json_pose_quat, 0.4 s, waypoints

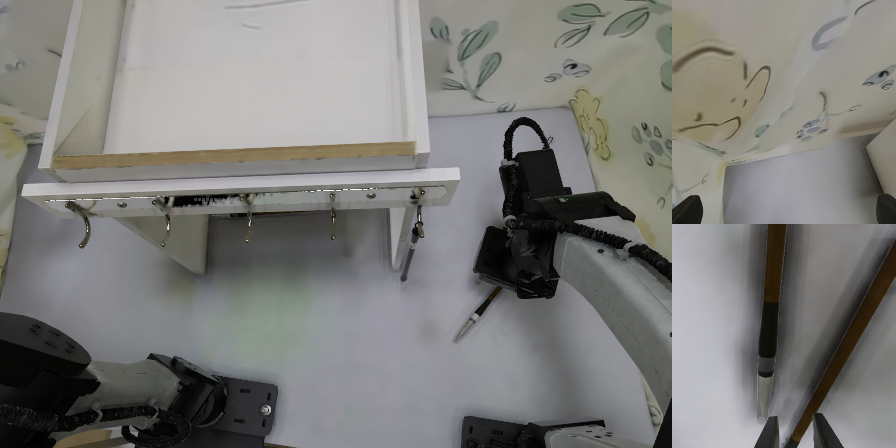R 233 -166 33, 2 3 -100, -23 -97 -3, 19. L 269 508 315, 84 2 -55, 1 -100 -3, 94. Camera 53 -1 721, 31 11 -94, 15 -99 -7
{"right": {"position": [0.233, -0.166, 0.033], "rotation": [0.015, -0.993, 0.114, -0.008], "gripper": 0.019}, "left": {"position": [0.269, 0.508, 0.315], "rotation": [0.015, -0.880, 0.002, -0.475], "gripper": 0.094}}

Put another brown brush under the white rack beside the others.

{"right": {"position": [0.233, -0.181, 0.035], "rotation": [0.023, -0.959, 0.281, -0.038], "gripper": 0.026}}
